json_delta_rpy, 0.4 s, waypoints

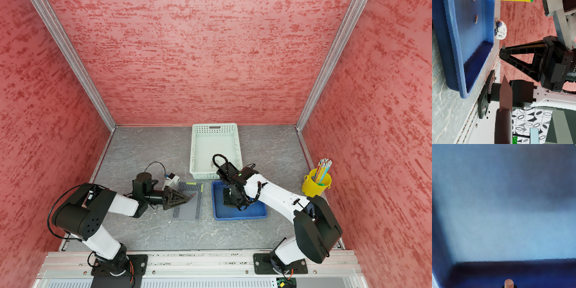R 208 -133 82, 9 8 -99, -3 -100 -8, 4. L 218 65 103, -5 -99 -13, 2 -14 99, 10. Camera -133 -58 888, 64 -1 -77, -1 -100 0

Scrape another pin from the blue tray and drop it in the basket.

{"right": {"position": {"x": 5.4, "y": 56.6, "z": 34.7}, "rotation": {"roll": 0.3, "pitch": -5.8, "yaw": 21.1}, "grip": 0.00}, "left": {"position": {"x": 0.1, "y": 0.0, "z": 0.2}, "grip": 0.00}}
